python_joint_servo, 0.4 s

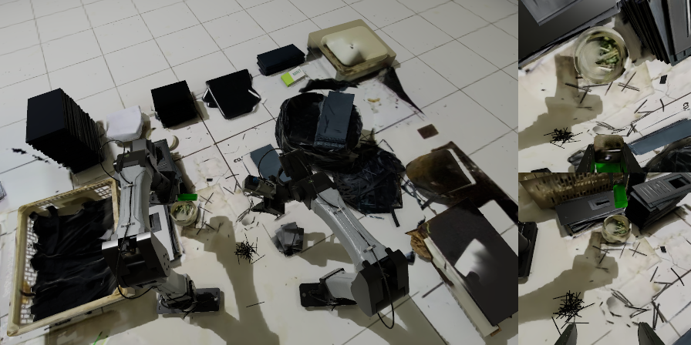R joints 24 78 68 -50 -42 -49, 244 1 232, 8 76 -64, 100 -9 1, 49. L joints 12 93 86 -80 11 -71, 296 260 185, 9 -17 -98, 99 -11 11, 22. Camera -92 -11 987, 50 0 -87, -4 -100 -2
right.servo_j([0.419, 1.361, 1.184, -0.866, -0.726, -0.857])
right.gripper.move(0.049)
left.servo_j([0.208, 1.618, 1.502, -1.402, 0.189, -1.244])
left.gripper.move(0.022)

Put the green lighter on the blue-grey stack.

left.servo_j([0.027, 1.567, 1.446, -1.391, 0.229, -1.456])
left.gripper.move(0.015)
